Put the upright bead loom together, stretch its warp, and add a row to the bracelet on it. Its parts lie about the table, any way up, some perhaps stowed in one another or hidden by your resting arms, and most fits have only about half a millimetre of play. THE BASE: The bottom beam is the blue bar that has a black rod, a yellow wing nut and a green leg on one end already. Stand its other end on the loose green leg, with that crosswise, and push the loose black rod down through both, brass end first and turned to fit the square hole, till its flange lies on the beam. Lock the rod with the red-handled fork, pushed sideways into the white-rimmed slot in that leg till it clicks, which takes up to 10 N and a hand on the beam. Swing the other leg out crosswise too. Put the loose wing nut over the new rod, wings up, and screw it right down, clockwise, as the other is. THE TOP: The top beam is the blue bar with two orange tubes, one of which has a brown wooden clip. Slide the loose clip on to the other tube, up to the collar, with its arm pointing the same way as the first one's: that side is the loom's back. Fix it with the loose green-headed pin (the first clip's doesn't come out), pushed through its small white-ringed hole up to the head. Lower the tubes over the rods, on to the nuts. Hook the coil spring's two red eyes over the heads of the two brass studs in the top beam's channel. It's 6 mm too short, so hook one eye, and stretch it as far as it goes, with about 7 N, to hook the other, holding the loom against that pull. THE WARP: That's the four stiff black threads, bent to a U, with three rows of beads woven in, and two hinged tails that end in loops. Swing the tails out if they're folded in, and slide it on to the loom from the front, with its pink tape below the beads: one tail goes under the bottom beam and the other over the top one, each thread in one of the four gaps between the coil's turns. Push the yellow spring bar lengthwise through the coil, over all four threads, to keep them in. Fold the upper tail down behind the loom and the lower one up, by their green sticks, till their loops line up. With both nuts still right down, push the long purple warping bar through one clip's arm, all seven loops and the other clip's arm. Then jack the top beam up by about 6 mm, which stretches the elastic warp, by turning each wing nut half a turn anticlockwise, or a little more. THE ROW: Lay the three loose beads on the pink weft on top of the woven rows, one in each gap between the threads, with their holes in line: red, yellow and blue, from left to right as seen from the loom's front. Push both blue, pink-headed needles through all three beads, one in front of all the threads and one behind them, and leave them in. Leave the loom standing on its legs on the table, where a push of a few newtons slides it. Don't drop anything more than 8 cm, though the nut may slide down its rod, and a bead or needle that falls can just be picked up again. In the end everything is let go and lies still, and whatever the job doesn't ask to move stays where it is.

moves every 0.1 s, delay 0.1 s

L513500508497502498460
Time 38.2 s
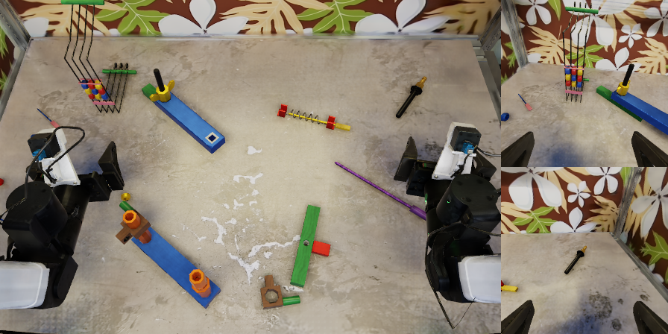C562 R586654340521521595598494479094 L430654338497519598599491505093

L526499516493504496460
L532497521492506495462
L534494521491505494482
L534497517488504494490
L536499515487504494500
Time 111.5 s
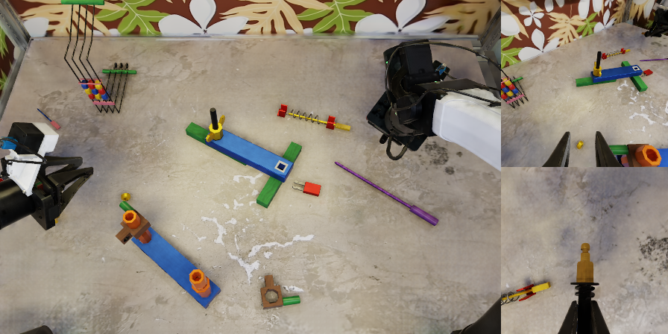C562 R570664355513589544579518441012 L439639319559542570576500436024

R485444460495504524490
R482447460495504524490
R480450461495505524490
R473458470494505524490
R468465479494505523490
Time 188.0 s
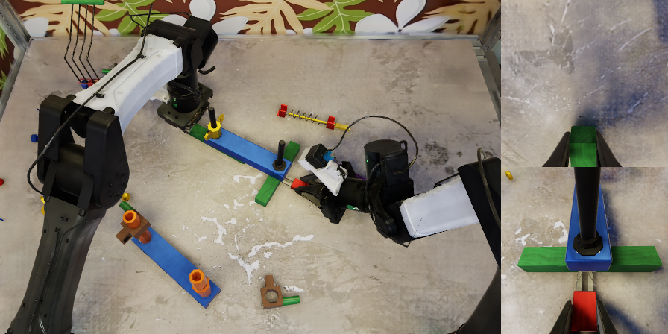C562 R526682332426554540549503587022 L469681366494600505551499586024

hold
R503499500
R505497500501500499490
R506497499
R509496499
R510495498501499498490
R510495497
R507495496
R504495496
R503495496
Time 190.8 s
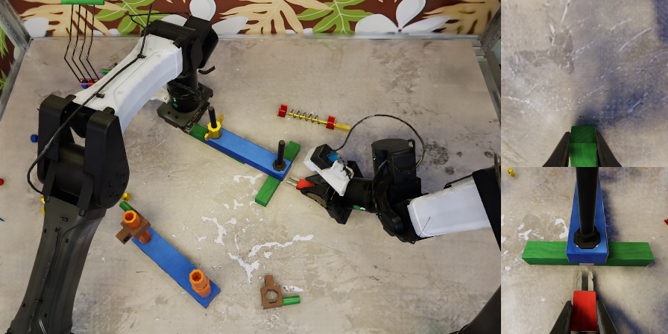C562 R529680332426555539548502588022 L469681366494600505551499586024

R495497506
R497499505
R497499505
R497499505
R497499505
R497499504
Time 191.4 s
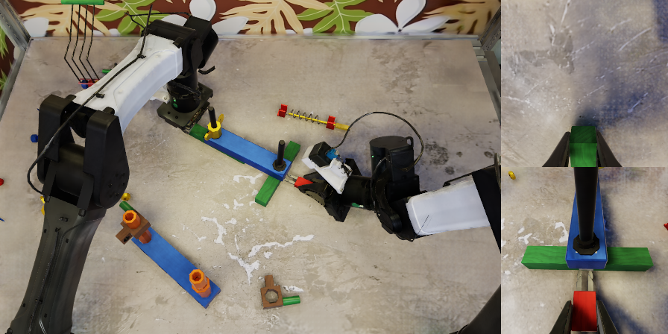C562 R528679332426555539548502588022 L469681366494600505551499586024

R499501503
R500502502
R501502501
R501502500
R500502500
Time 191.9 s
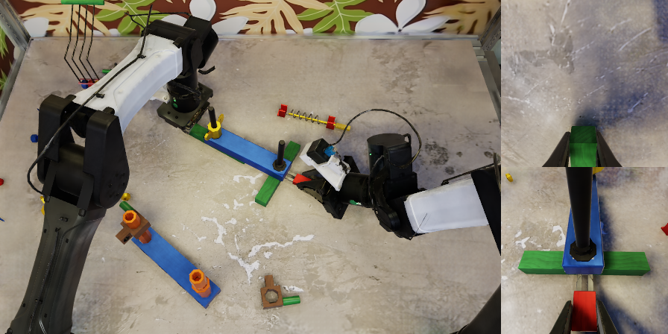C562 R527679333427555540549501587022 L469681366494600505551499586024

hold
hold
hold
hold
hold
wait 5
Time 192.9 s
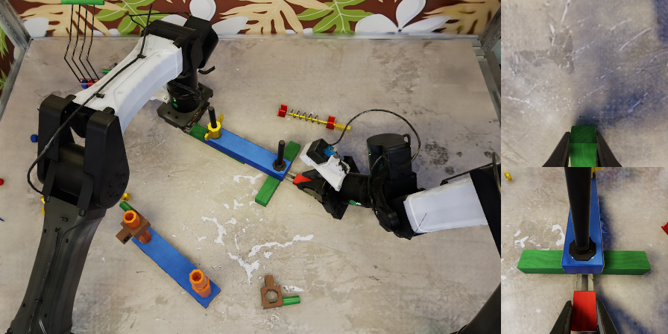C562 R527679333427555540549501587022 L469681366494600505551499586024

hold
R500501499
R500501498
R500501498
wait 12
R498500501
R496501502
R495501503
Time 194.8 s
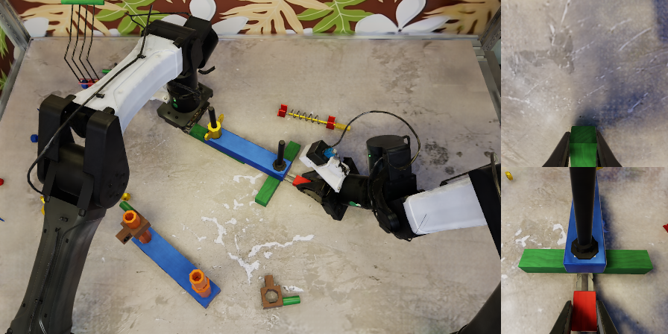C562 R527680333427555540548501587022 L469681366494600505551499586024

R495501505
R494500507
R500500500
hold
hold
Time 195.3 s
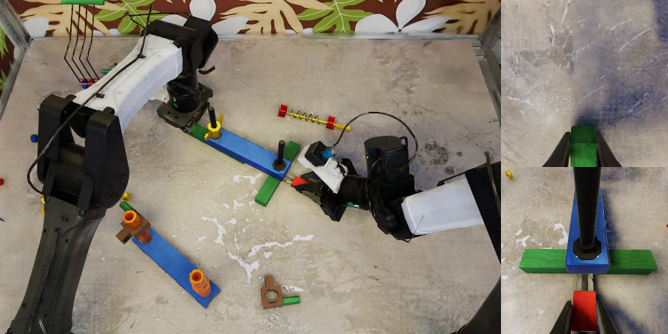C562 R527680333427555540549502587022 L469681366494600505551499586024

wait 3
R503500500
R506500500
R506500499
R508499499
R509499499
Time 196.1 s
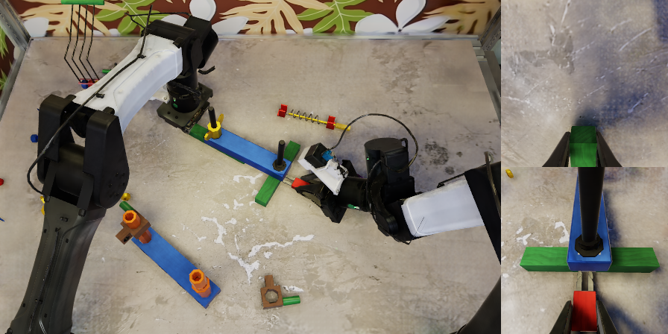C562 R527681332427555540549502587022 L469681366494600505551499586024

R508498500
R505497499
R502496499
R501496498
R501495499
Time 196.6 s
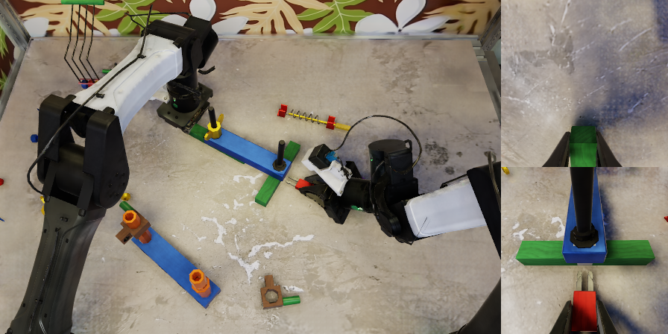C562 R529682332428556540550502587022 L469681366494600504551499586024

R501495499
R501496499
R501496499
R500496499
R500497499
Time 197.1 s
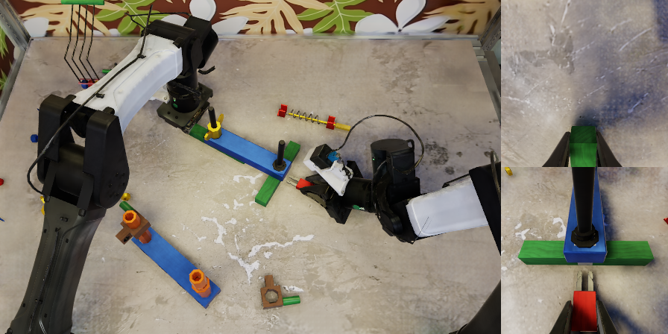C562 R529681332427555540549502587022 L469681366494600504551499586024

hold
hold
hold
hold
hold
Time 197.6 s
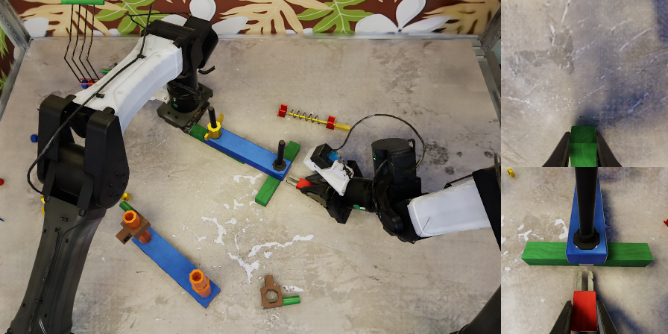C562 R529680332426555539548502588022 L469681366494600504551499586024

hold
R498500501
R497500502
R496500503
R496500504
R495500505
R494500506
R494500506
R495500507
R496500507
R496500507
R497501506
R497501506
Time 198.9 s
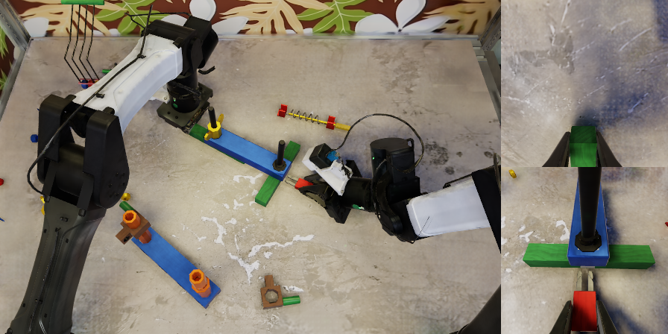C562 R528680332426555539548502588022 L469681366494600504551499586024

R498502505
R499503503
R500503502
R500502501
hold
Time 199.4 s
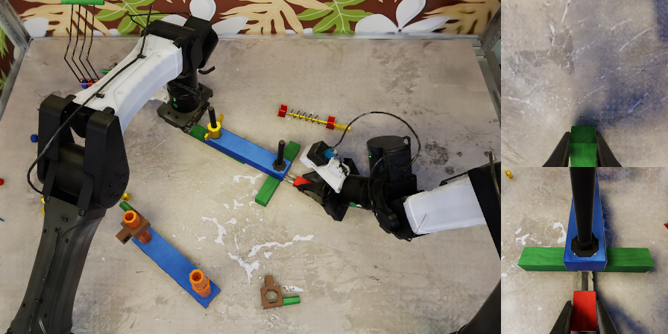C562 R527680333427555540549502587022 L469681366494600504551499586024

hold
hold
hold
hold
hold
hold
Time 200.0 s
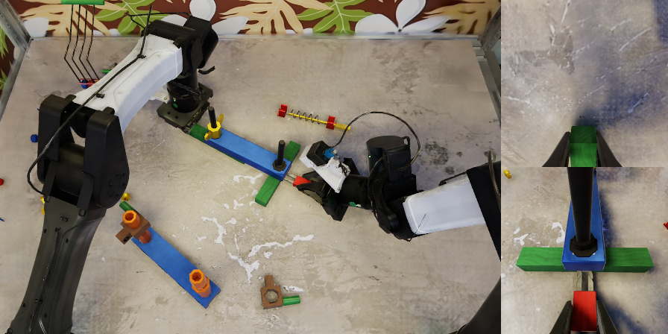C562 R527680333427555540549501587022 L469681366494600504551499586024

hold
hold
R499500499
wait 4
R499500501
R497499502
R495499503
R494499504
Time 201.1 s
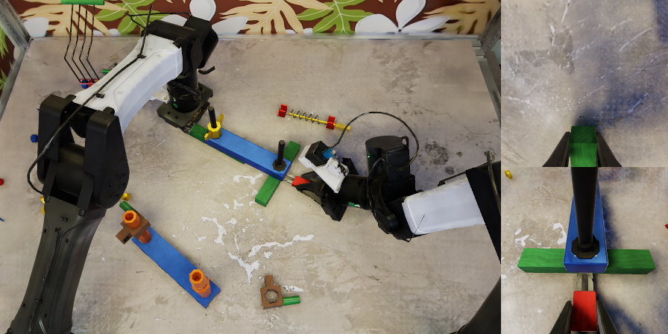C562 R527680333427555540548501587022 L469681366494600504551499586024

R494500505
R492500506
R500500500
R500500500
R502500498
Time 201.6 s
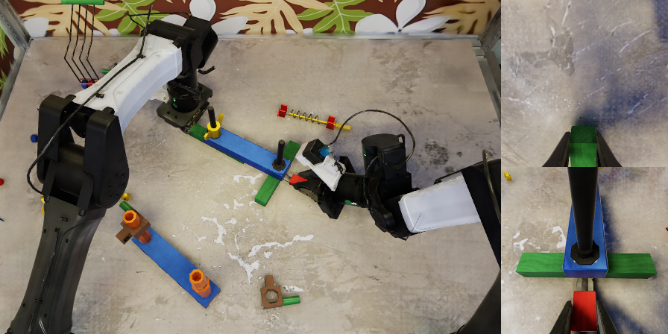C562 R526680334426555540549502587022 L469681366494600505551499586024

R502500498
R495493502503499502490 L507500496498501498490
R489486506506498504490 L513500493497502496490
R489486506506498504490 L512500493497501496490
R485481509508497505490 L516501490496502495490
R481476511510496506490 L520501488495502494490
R478473513511495507490 L522501487495503493490
R478473513511495507490 L522500487495503493490
R476470515513495508490 L524501485494503492490
R474468516513494508490 L527501484494503492490
R473465516514494509490 L528501483493504491490
R472463517514494509490 L530501482493504491490
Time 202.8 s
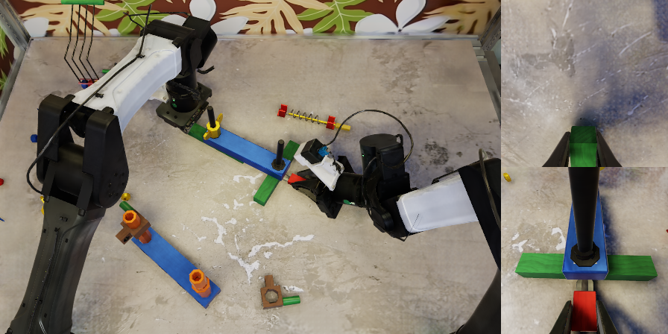C562 R525680334426554540549501587022 L468681367494600505551499586024

R471461517515493510490 L532501481493504490490
R470459518516493510490 L534501480492504490490
R471459518516493510490 L535501479492505489490
R472459517516493510490 L536501479492505489490
R472459517516493510490 L536502478492505489490
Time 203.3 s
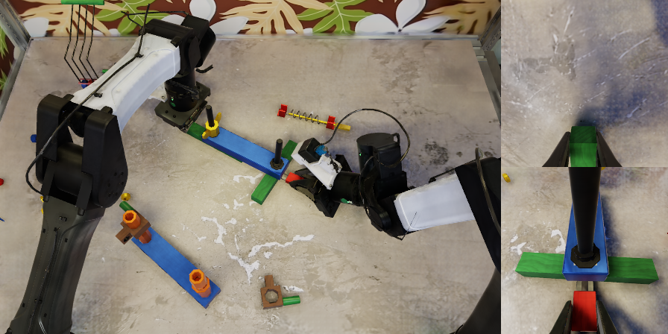C562 R524680335426554540548501587022 L468681367493600505551499586024

R473459517516493510490 L536502478492505489490
R473459517516493510490 L536502478492505489490
R473459517516493510490 L536502478492505489490
R473459517516493510490 L536502478492505489490
R473459517516493510490 L536502478492505489490
R473459517516493510490 L536502478492505489490
R474463515514494509490 L533501481493504490490
R476467513512495508490 L529501483494504491490
R475467513513495508490 L530501483494504491490
R474466514513495508490 L530501483494504491490
R471461516515494509490 L534501480493505490490
R468457518516493510490 L537501478492505489490
R467456518517493510490 L538501477492505489490
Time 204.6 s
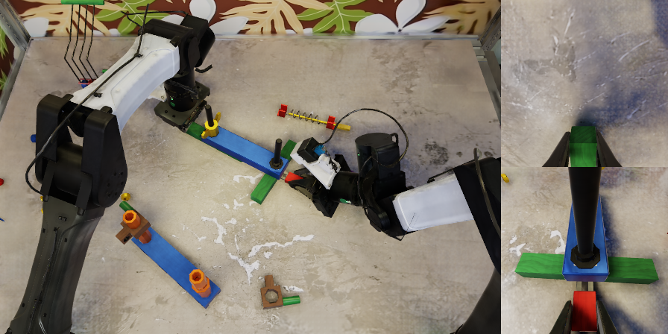C562 R523680335427555541549501587022 L467681367493600505550499586024

R466455518514495510490 L539501477492505489490
R466453518512496510490 L540501477492506489490
R468454516514498511490 L541501476491506488490
R469455513517500512490 L542501475491506488490
R473457512519497513490 L544501475491506487490
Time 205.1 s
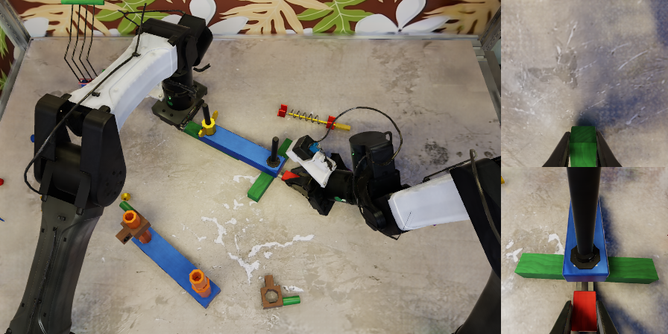C562 R522680336428555542551501586022 L466681368492599506550499587024

R477459512522494513490 L545501474491506487490
R477459512521492513490 L546501474491507487490
R476456513519491511490 L546501473490507487490
R476455514515491509490 L546501473490507487490
R477455514515491509490 L546501473490506487490
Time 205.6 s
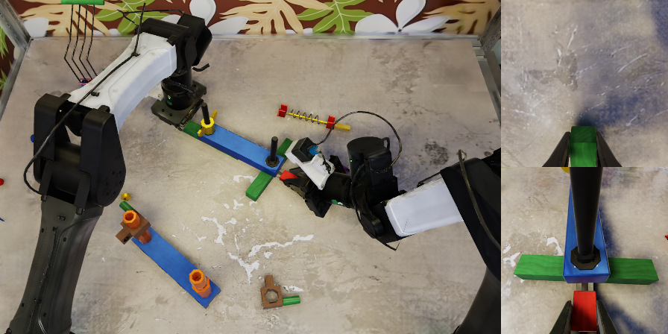C562 R521680336428553546554500584022 L465681368491599506549499587024

R477455513515491509490 L545501473490506487490
R477455513516491509490 L546501473490506487490
R477455513516491509490 L546501473490507487490
R477455513516491509490 L546501473490507487490
R477455513516491509490 L546501473490507487490
R477455513516491509490 L546501473490506487490
R477455513516492509490 L546501473490506487490
R478459512515492508490 L542501476491506488490
R478463511514492507490 L538501478492506489490
R476462512514492508490 L539501477492506489490
R474462513515491508490 L541501476491506488490
R470456516517490509490 L546502472490507487490
R465450518520489510490 L552502469489507485490
R463447518516492510490 L552502469489507485490
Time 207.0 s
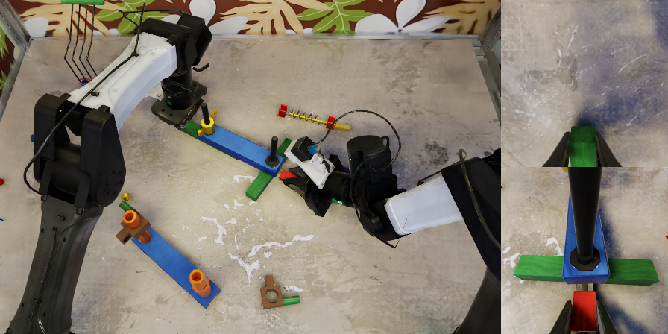C562 R521680336428553545553500585022 L465681368491599506549499587024

R461444518513495510490 L552502469489507485490
R462445515516498512490 L553502469488508485490
R464447511519501515490 L555502468488508484490
R468449510523498516490 L557502467488508484490
R472451510525494516490 L558504465487508483490
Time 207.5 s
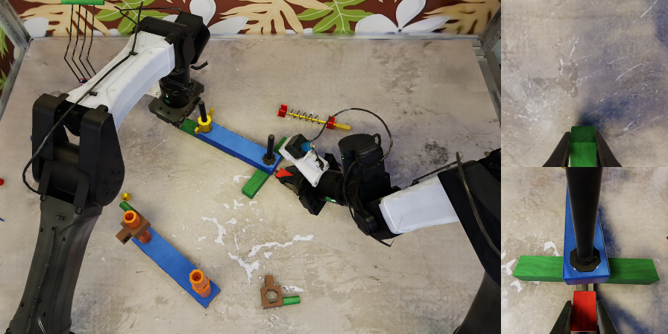C562 R519680337431555547557500582022 L464680369489599508549499587024

R475453512527489515490 L558505465487508483490
R476452512526489513490 L557505465487508483490
R475449513521489512490 L557505465487508483490
R474447514517490510490 L557505465487508483490
R474447515516490509490 L557505465487508483490
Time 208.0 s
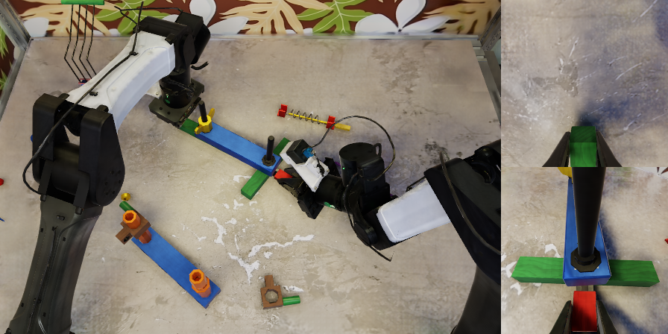C562 R518681337429550550557499582022 L464680369489599508549499587024

R474448514516490509490 L556504466487508483490
R475447513517491509490 L550504467487507484490
R475447513517491510490 L550504467487507484490
R475447513517491510490 L550504468487507483490
R475447513518491510490 L551504468487506483490
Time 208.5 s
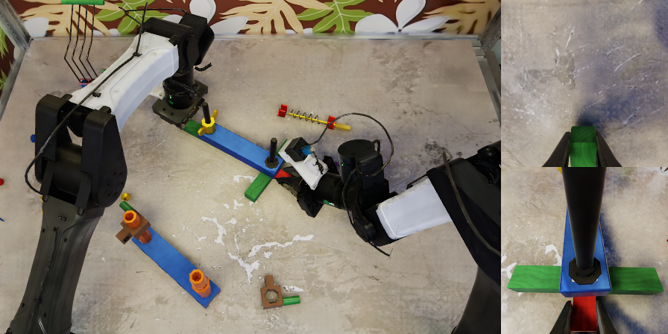C562 R518681337429551549557500583022 L466680369490599508550499587024

R475447513518491510490 L550504468487506483490
R475447513518491510490 L551504468487507484490
R475447513518491510490 L551504468487507483490
R481458510514493508490 L540503474490505487490
R485466508511494507490 L532503479492504489490
R488473506509495505490 L526502483493503491490
R491478505507496504490 L522502486495503493490
R493482504506497504490 L518501489496502494490
R494485503505497503490 L515501491496502495490
R494486502505497503490 L515501491497502495490
R496488502504498502490 L513500493497502496490
R497491501503498502490 L510500495498501497490
R498494500502499501490 L508499496498501498490
R500496499 L505499498499501498490
R501498499500500501490 L503499499500501499490
R501498499 L503499499
R501498499 L504499499
R501498499 L504499499
R501498499 L504499499
R501498499 L504499499
R501498499 L504499499
R500498499 L503499499
L503499499
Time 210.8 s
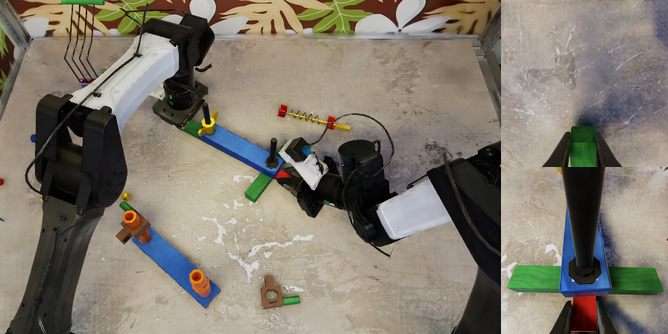C562 R518681337429551549557500582022 L466681368490599507550499586024

L502499499
L502499500
L502499500
L502498500
L502498500
L502498500
L502498500
L501498500
L502498500
L501498500
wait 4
R501499500501496500490 L502498499499505500490
R502499500501493500490 L502498497498511500490
R502499501501491500490 L503498498498516500490
R501499502501491499490 L503498499498519500490
